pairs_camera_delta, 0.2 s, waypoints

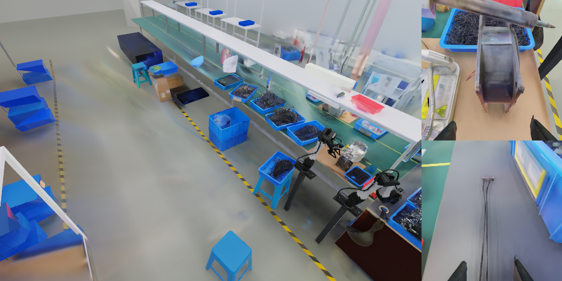R 1603 497 1857, 81 9 58, 41 61 -67, 40. L 1282 153 2147, 45 88 -15, -84 36 -41, 67. Camera 1645, 0 -74 -67

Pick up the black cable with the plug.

R: position x=+1 y=+1 z=+3 rotation rx=+0.0 ry=+0.0 rz=-0.2 grip=-1 | L: position x=+1 y=+4 z=-4 rotation rx=-0.4 ry=-1.1 rz=-0.1 grip=-1
